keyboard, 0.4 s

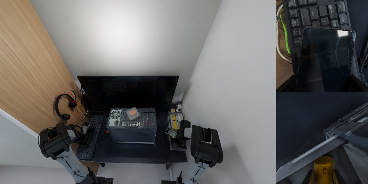R 279 895 340, -12 97 22, 57 -12 82, 31. L -452 913 383, 6 88 47, 98 4 -20, 77. Camera 984, -1 71 70, 100 2 0

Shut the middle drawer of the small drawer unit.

R> z7 L> a1 w1 x11
